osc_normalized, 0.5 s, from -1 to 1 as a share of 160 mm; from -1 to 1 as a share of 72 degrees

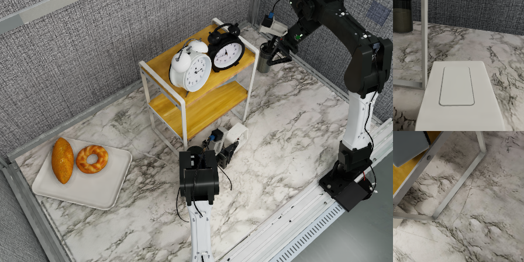R 417 -312 221, 30 57 -76, 65 -71 -27, 83. L 315 -67 52, 11 -99 -6, -99 -11 11, 42. Camera -88 391 1062, 42 -33 -85, -61 -79 0

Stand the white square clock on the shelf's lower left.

[0.000, 0.000, 0.000, 0.000, 0.000, 0.000, -0.82, -0.258, 0.348, 0.375, 0.017, 0.016, 0.002, 1.00]
